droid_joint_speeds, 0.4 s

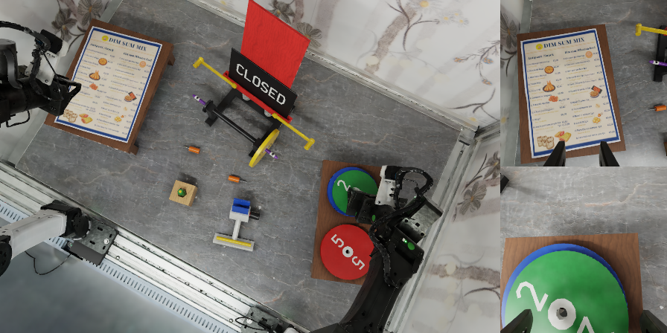R joints -14 100 72 -34 -25 -25, 417 -331 123, 49 31 -81, 34 -93 -15, 88. L joints 17 73 84 -67 10 12, 299 371 292, 57 1 -82, 2 -100 0, 29. Camera 203 -118 1022, 16 9 -98, 46 -89 -1

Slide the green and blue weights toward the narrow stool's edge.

[0.01, 0.01, 0.02, -0.01, 0.03, 0.05, 0.07, 0.00, 0.00, 0.00, 0.00, 0.00, 0.00, 0.68]
